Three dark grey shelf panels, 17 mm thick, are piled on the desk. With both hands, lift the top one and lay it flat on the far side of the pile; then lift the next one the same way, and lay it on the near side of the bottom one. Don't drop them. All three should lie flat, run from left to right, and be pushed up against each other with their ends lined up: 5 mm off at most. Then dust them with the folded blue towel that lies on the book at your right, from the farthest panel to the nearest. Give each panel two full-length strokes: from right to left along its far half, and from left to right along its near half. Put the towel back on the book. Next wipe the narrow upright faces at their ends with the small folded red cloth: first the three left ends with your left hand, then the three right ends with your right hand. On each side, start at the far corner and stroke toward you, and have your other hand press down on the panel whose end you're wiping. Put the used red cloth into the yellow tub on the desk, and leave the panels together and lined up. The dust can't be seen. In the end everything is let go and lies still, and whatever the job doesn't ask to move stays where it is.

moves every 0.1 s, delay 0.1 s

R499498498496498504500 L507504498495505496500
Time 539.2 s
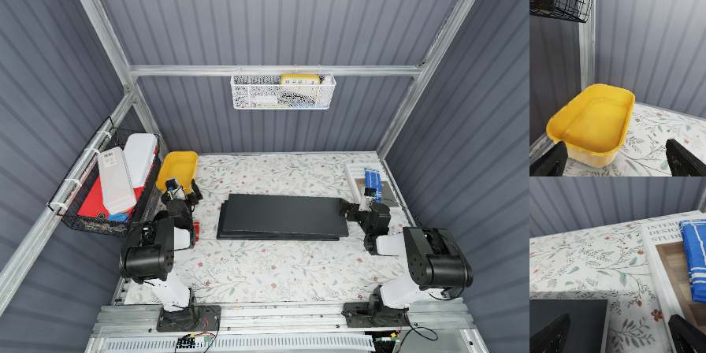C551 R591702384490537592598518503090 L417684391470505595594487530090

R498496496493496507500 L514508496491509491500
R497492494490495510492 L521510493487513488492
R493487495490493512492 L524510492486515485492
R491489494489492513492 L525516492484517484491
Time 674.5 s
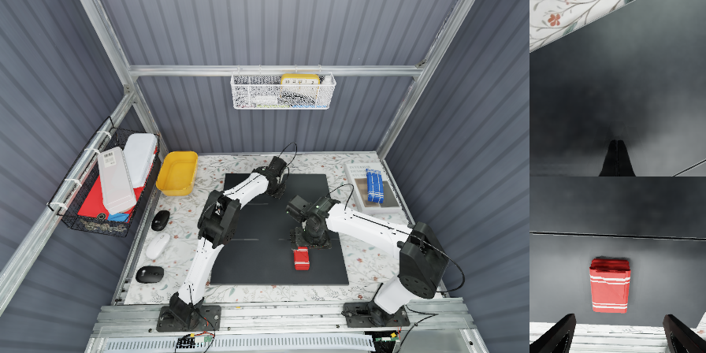C551 R538702334498600499600502504079 L512715405518589541590502457000

R490506500 L510486519507507494500
R490506501 L510486519507506494500
R490506501 L510486519507506494500
R493506501 L510485516506505494500
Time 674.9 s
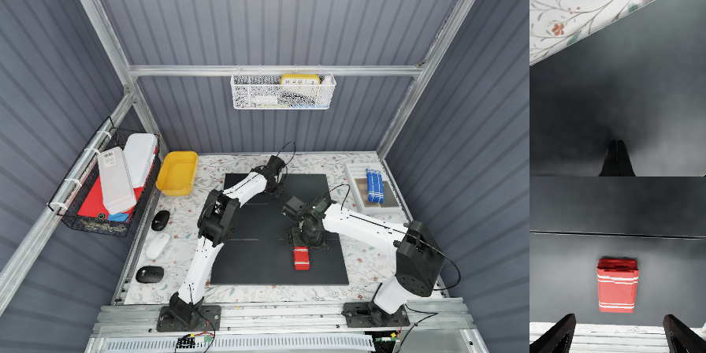C551 R536702333498600499600502503079 L511716408519588542589503455000

R495506501 L511485514505505494500
R497506501 L512484512505504494500
R497506501 L511485510505504494500
R497505501 L510486509504504494500
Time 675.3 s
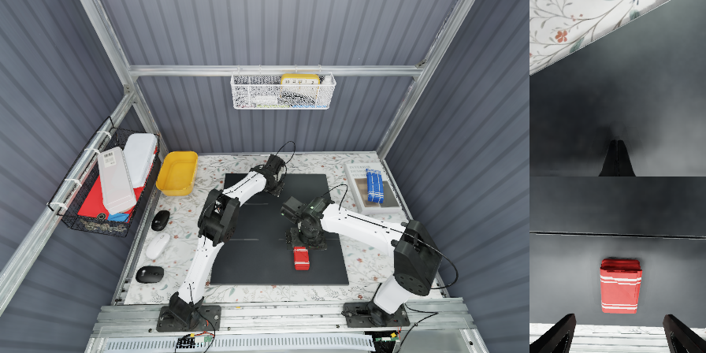C551 R535702333499600499600501503079 L511716409520588543589503454000

R498503501 L510486509504504495500
L509487508504503495500
L507489506503502497500
L504496503
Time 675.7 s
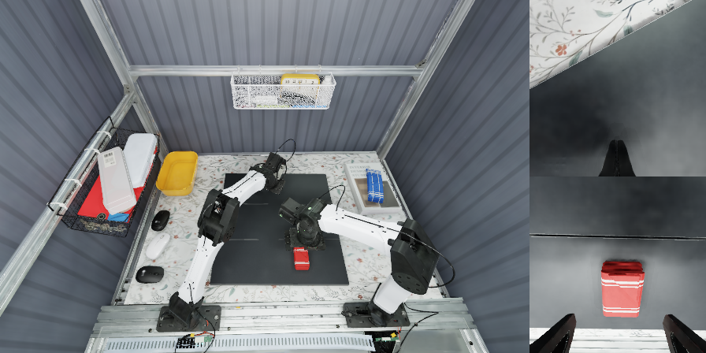C551 R534703334500600500600500502079 L513713411524586545588501452000

L501497501
hold
L499502499
L499502499
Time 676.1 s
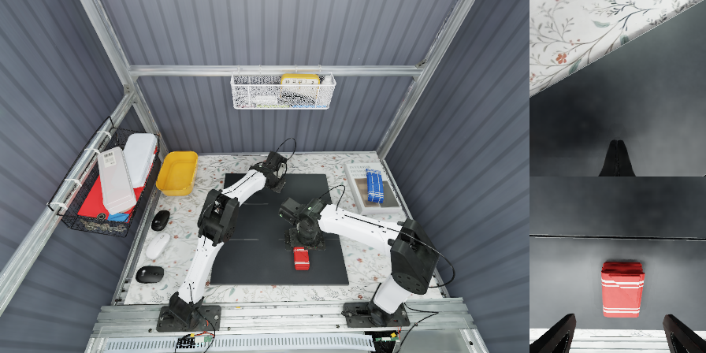C551 R534703334500600500600500502079 L514712412526585546587500451000

L499503499
L499502499
L499502499
L499501499
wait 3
R501509497
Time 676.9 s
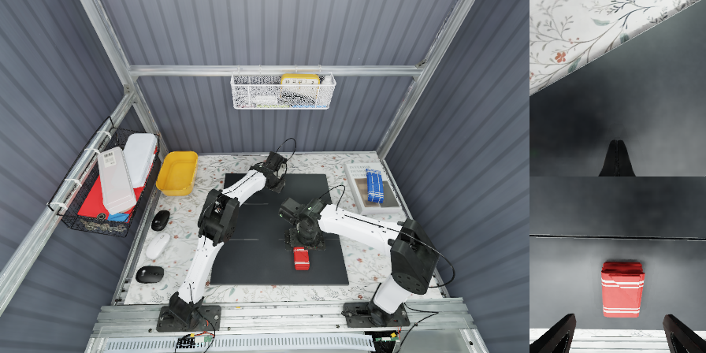C551 R534703334500600500600500502079 L514712412526585546587500451000

R502518495
R503527493
R505532491
R503533492499502500500
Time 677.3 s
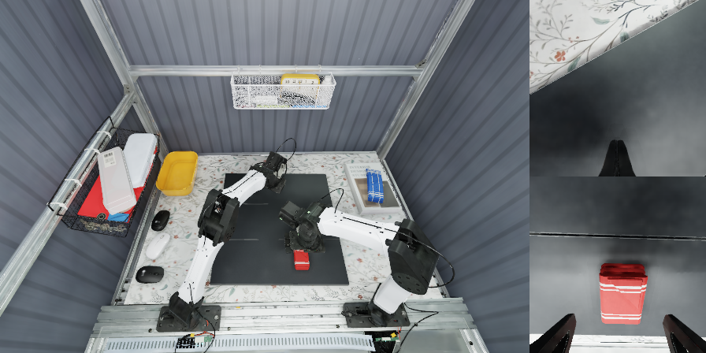C551 R535708332500600500600500503079 L514712411526585545587500451000

R502532493
R501523496
R500513498
R499506499
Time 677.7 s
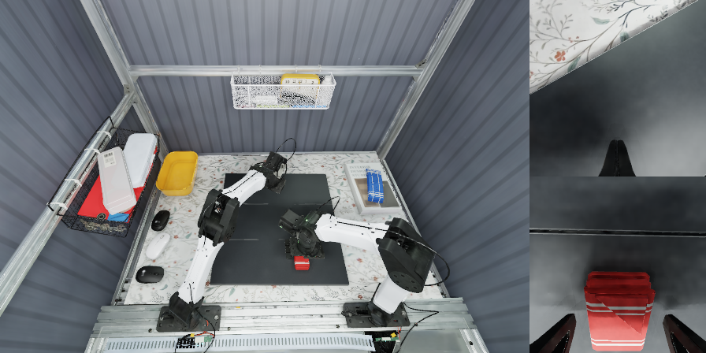C551 R535716331500600499600500502079 L514712411526585545587500451000

R501505497
R503505496499501500494
R504505496499501499494
R504504496499500499488
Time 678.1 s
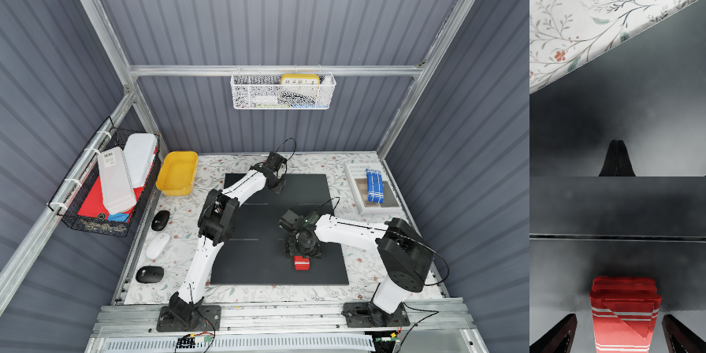C551 R535716331499600500600501502076 L514712411526585545587500451000

R502502497499500500488
R501501498500500500488
R500500499500500500488
R499499500500500500488
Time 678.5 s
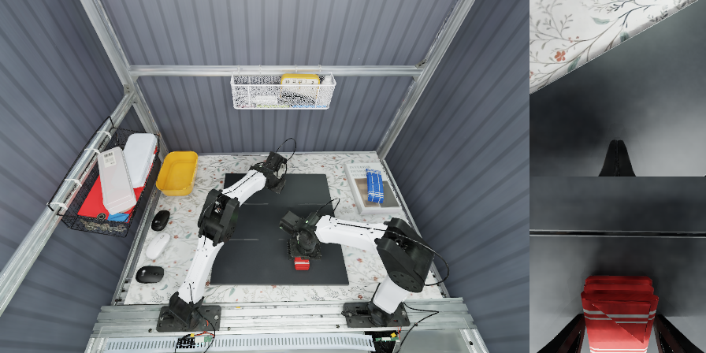C551 R536717330500600499600500501059 L514712411526585545587500451000

R499499500500500500488
R500499500500500500488
R500499500500500500494
R500499500500500500494
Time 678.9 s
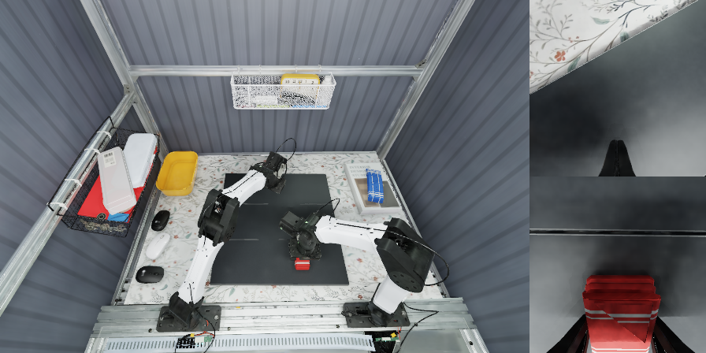C551 R536717330500600499600500501051 L514712411526585545587500451000

R500484501500500500494
R501470502500499500504
R506465513501494499500
R512467524503490499500
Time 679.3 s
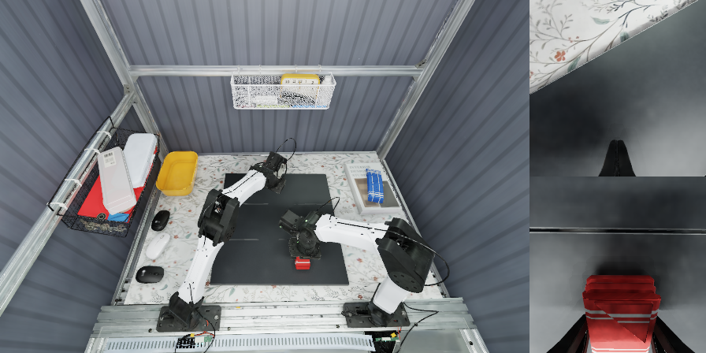C551 R535714331500600499600500502051 L514712411526585545587500451000

R521479533504485497500
R527488538504481494500
R527493540505478493500
R525496543505476493500
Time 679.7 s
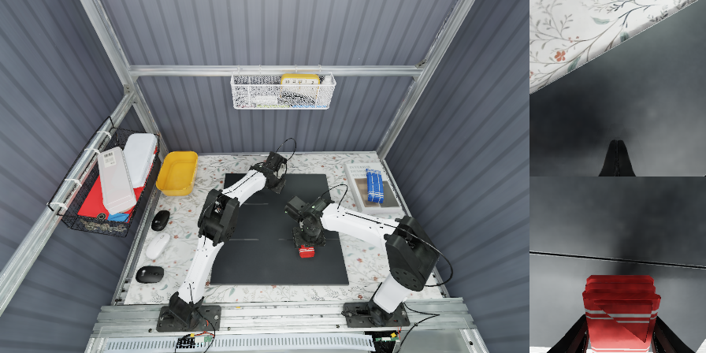C551 R540708340501600503599499512051 L514712411526585545587500451000

R525500543505476493500
R525500544505475493500
R523499546506475494500
R521498549507475494500
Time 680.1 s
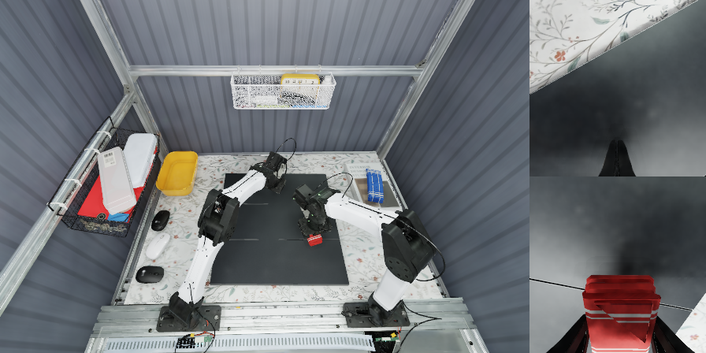C551 R548708352506600506595493531051 L514712411526585545587500451000

R520498550507475494500
R520498550507475494500
R521499549507476495500
R521498549507476495500
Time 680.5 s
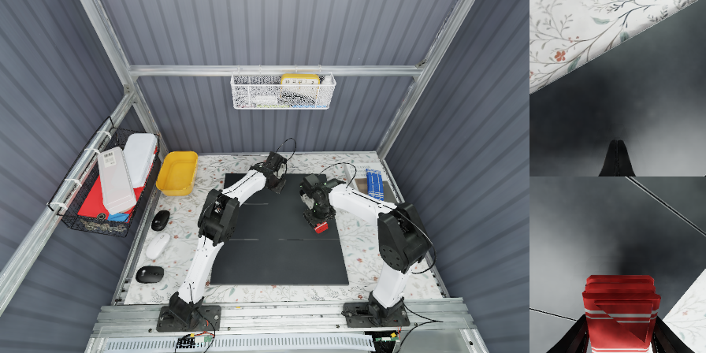C551 R554709365508599512586487549051 L514712411526585545587500451000

R521498550507476495500
R520498551507475494500
R520498551507476494500
R520499550507476494500
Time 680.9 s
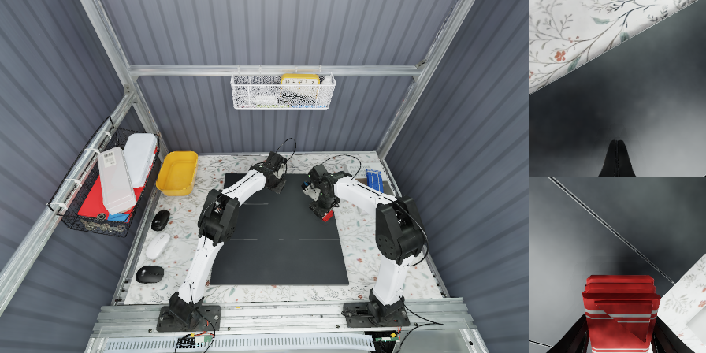C551 R561709378510598518573481565051 L514712411526585545587500451000

R521498550507476494500
R521498551507476494500
R522498551507476494500
R521498551507476495500
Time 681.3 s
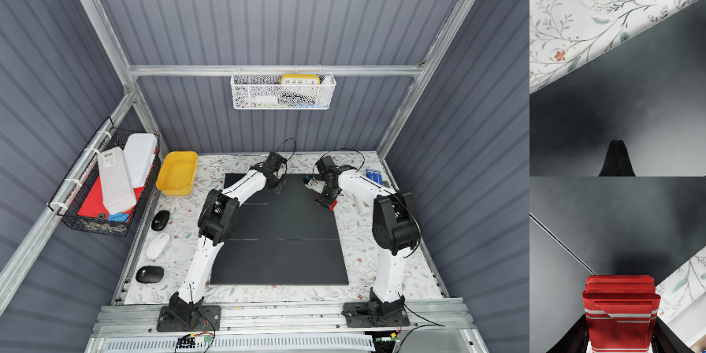C551 R567710391510596524558474578051 L514712411526585545587500451000

R521498549507476495500
R521498549507477495500
R519498549506476495500
R519499549506476496500
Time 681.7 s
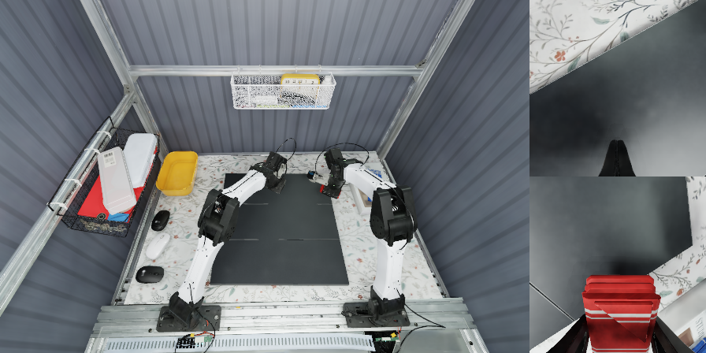C551 R575710405510594531540467586051 L514712411526585545587500451000

R519499549506476496500
R519500547506476496500
R512499533504482497500
R510500530504483497500
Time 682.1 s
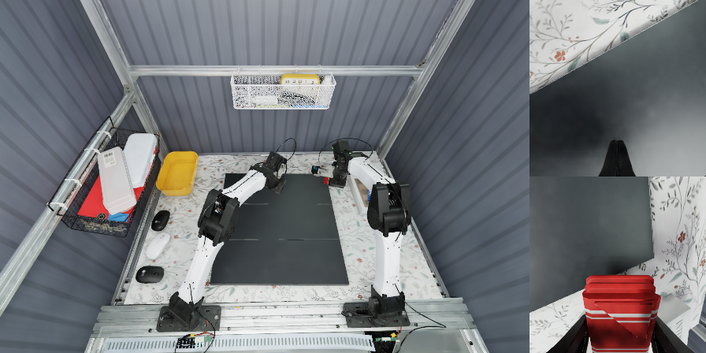C551 R582710418508593537521462590051 L514712411526585545587500451000

R510500527503484498500
R511500529503485498500
R509502519502489499500
R510503514501490499500
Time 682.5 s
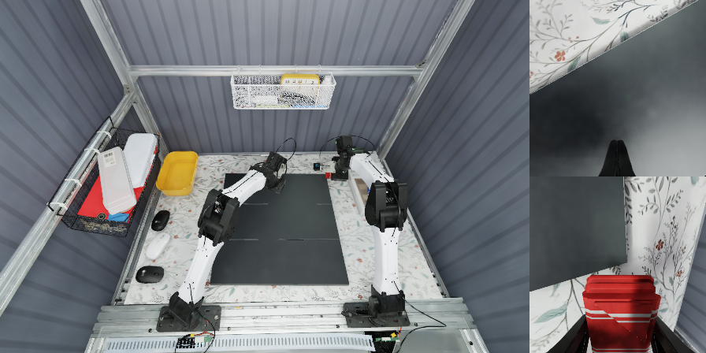C551 R584709427505591542507458590051 L514712411526585545587500451000

R508503513500491499500
R507502516501491500500
R507503514501492500500
R508504509500493500500
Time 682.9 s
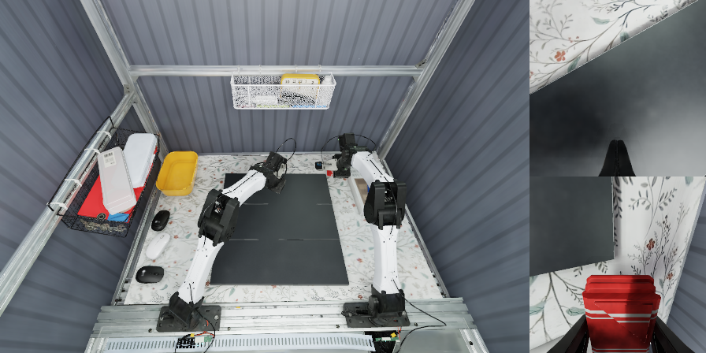C551 R586709431504590543500457590051 L514712411526585545587500451000

R507504509500494500500
R507503510501494500500
R507503511501494500500
R506504508500495500500
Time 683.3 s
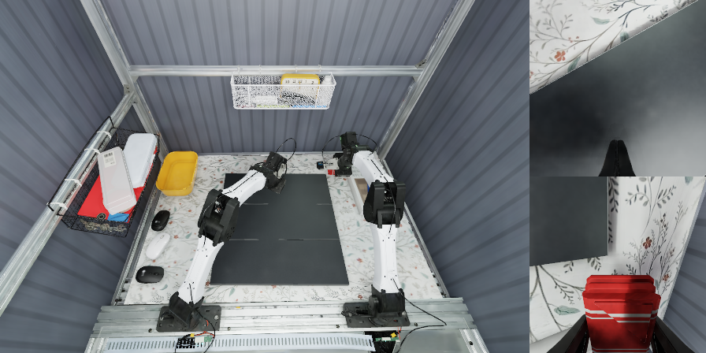C551 R587709433503590544495456590051 L514712411526585545587500451000

R505503506500497501500
R503503503
R503503502
R503503503
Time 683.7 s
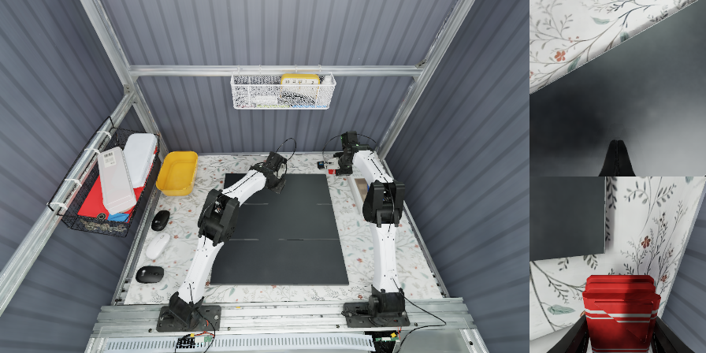C551 R588709434502590544493456590051 L514712411526585545587500451000

R503503503
R503503503
R502502502
hold
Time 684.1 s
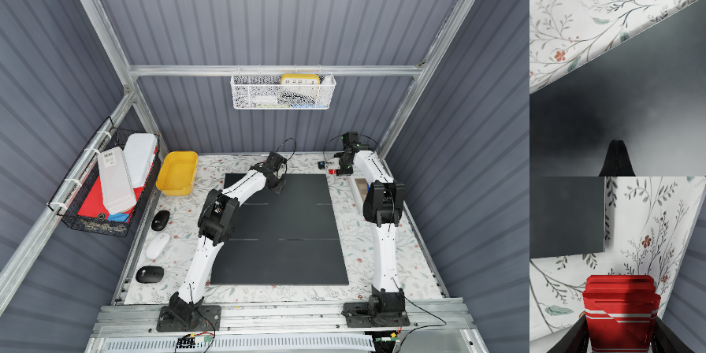C551 R589710435501590544493456590051 L514712411526585545587500451000

hold
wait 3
R500510500 L500507500
R500520500500500498500 L500515500
R498525500 L499519500
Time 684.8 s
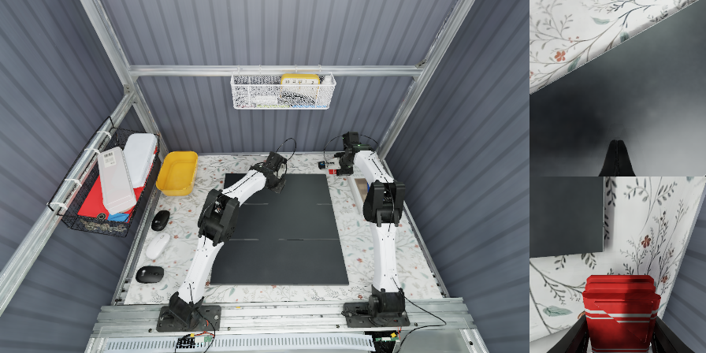C551 R589711435500590544493456590051 L514712412526585546587500451000

R497526499 L498523498
R498517501 L497524496498500501500
R498511501 L496523495496500502500
R493507501 L495524492495500503500
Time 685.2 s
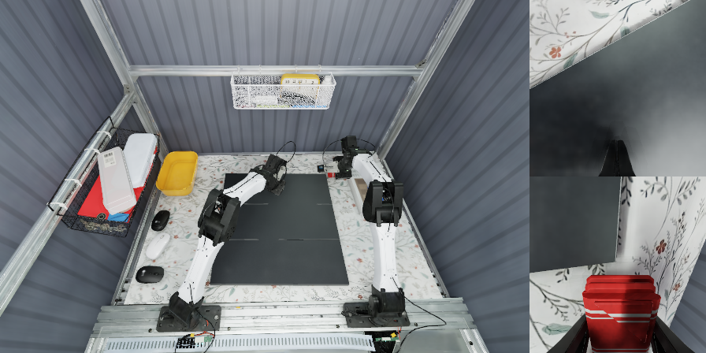C551 R589716435500590544493457590051 L514716411526585546587500451000

R488506500 L493527490494500503500
R489509483494501499500 L491529486492500504500
R492510467487501499500 L489535482490500506500
R497510463485502499500 L488538480489500506500
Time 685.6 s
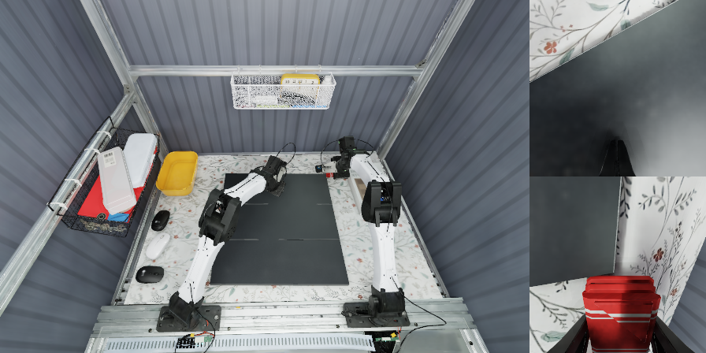C551 R586717434500590543491457590051 L514718411525586545587500451000

R498504455483502499500 L487537480489500506500
R497501448481501499500 L488537480489500506500
R497501445480501499500 L488537480489500506500
R496501441480500499500 L488537480489500506500
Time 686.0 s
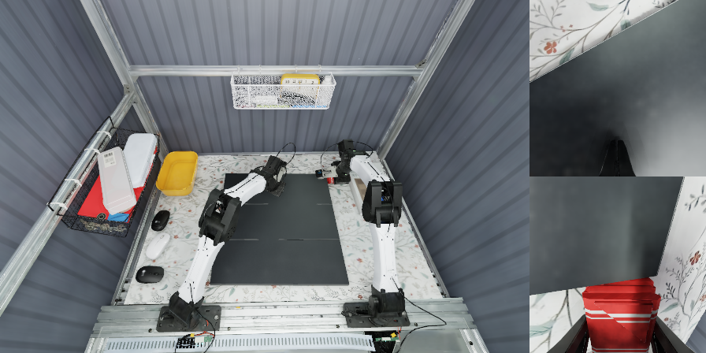C551 R587720426501595532493468594051 L514718411525586545587500451000

R496501438480500500500 L488537480489500506500
R495501438481500500500 L488537480489500506500
R495501438482500500500 L488537480489500506500
R495501437483500500500 L488537480489500506500
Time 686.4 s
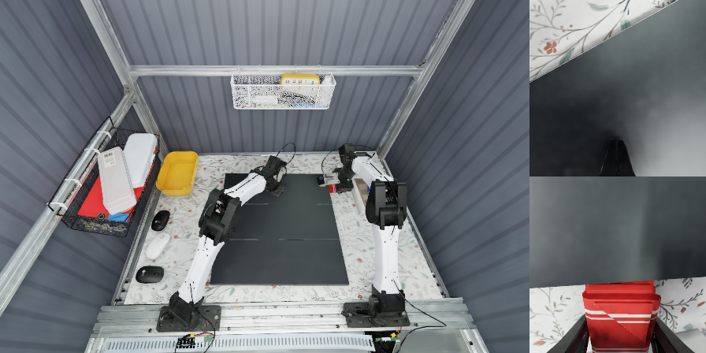C551 R587721413502598519493481598051 L514718411525586545587500451000

R495501440484499500500 L487537480489500506500
R495500439486499500500 L488537480489500506500
R495500439488499500500 L488537480489500506500
R495500442489499500500 L488537480489500506500
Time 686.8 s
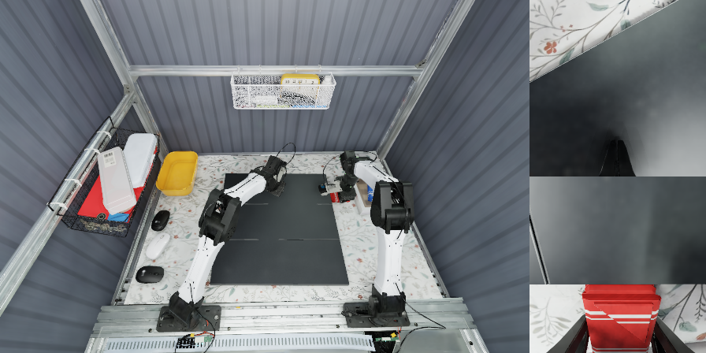C551 R587721399502600508493492599052 L514718411525586545587500451000

R494499460492500500500 L488537480489500506500
R495498477495500500500 L488537480489500506500
R498498485497500500500 L492524487493500504500
R501498485497500500500 L496511494497500502500
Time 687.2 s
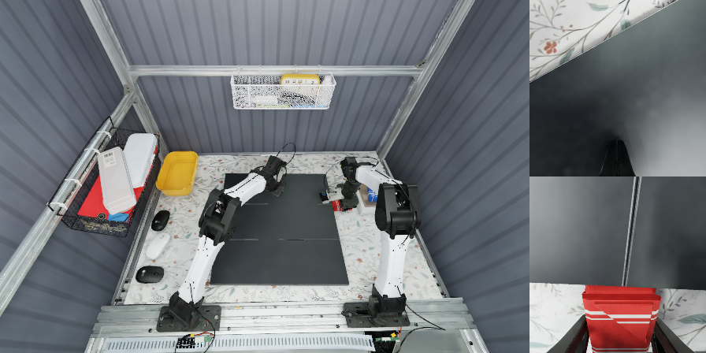C551 R587722391502600503492498600052 L514718411525586545587500451000

R504497485497500500500 L499498501501500499500
R504498485497500500500 L500497502
R503498485496500500500 L500492487498502501500
R502498485496500500500 L499487473495503503500
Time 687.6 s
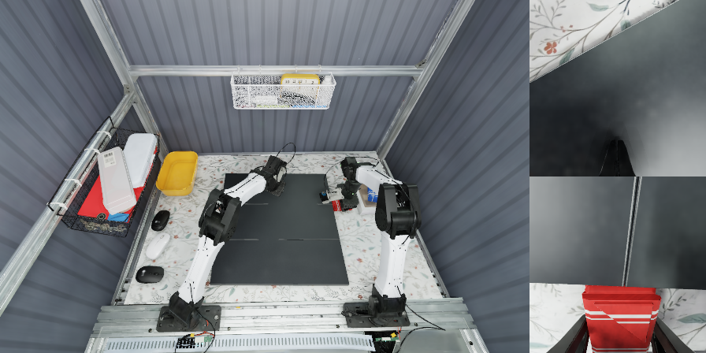C551 R587722391502600503492497600052 L514718411525586545587500451000

R502498486496500500500 L499483463493504505500
R502498486496500500500 L498484451491506506500
R502498486496500500500 L500485447491507507500
R502498486496499500500 L498488445491507507500
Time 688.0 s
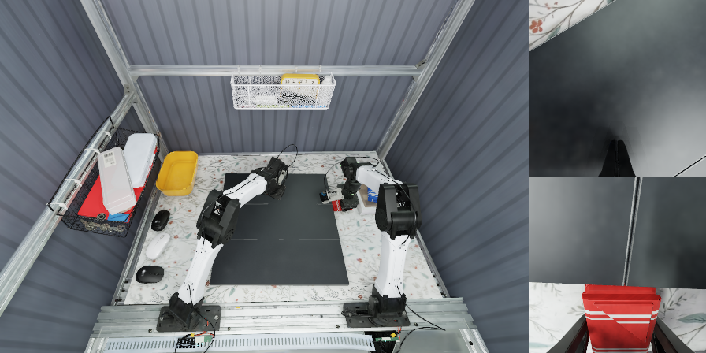C551 R587722390502600503492497600052 L514716402523589538585500448000

R501498488497499500500 L497490447491507507500
R501498493 L495493446490507507500
R500497498 L495493447490507508500
R500497501 L495497447490507508500
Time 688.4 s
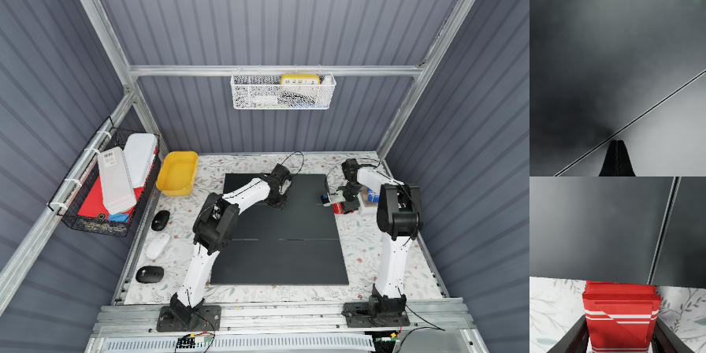C551 R588722387502600500492501600052 L515716387520594528582500442000

R500497502 L495502447490506508500
R500498502 L493506448490506508500
R500498503 L492506463493504506500
R500498503 L492504477496502503500
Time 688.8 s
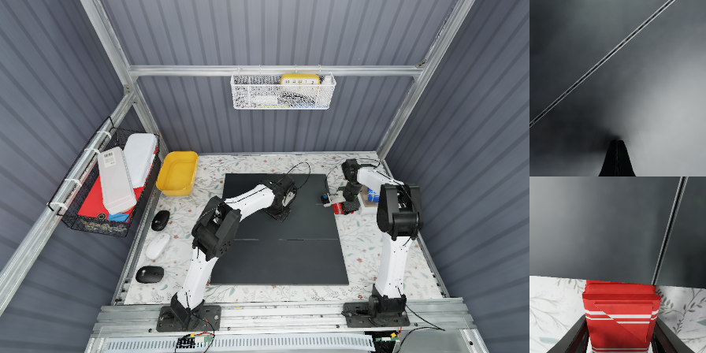C551 R588722386502600499492501600052 L515718374515597518577500437000

R499498503 L489508483495500504500
R498498503 L487511482494500505500
R493498503 L484517478491500507500
R489498503 L481522475489500508500
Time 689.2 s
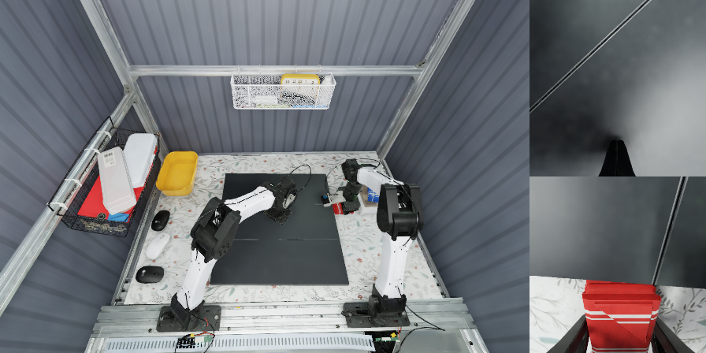C551 R588722386502600499492501600052 L515718372515597519577500436000

R491498488 L481523474489500509500
R492498473 L480524474489500509500
R494499465 L480524474489500509500
R495499466 L481524474489500509500
R494502469504500500500 L481524474489500509500
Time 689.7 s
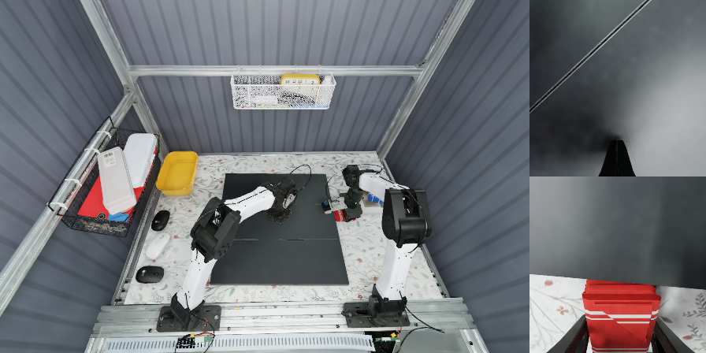C551 R587721375502600497491504600052 L515718372515597519577500436000

R494503470503500500500 L481524474489500509500
R495503469503501500500 L481524474489500509500
R495503469504501500500 L481524474489500509500
R495504468503501500500 L481524474489500509500
